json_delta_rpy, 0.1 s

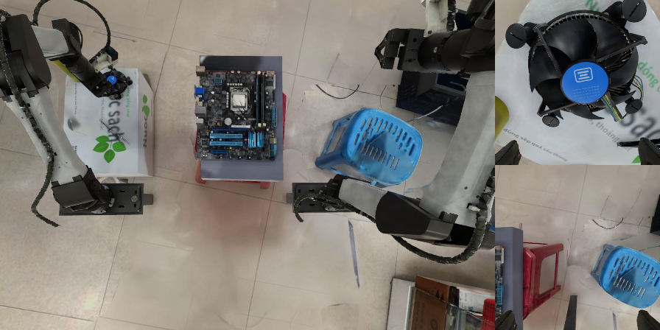R 275 -355 309, 45 1 -89, -2 -100 -2, 92. L 386 413 -162, -2 1 -100, -68 -73 1, 92. Camera -5 -12 808, 12 -8 -99, -1 -100 8

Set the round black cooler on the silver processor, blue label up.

{"right": {"grip": 1.00}, "left": {"grip": 1.00}}
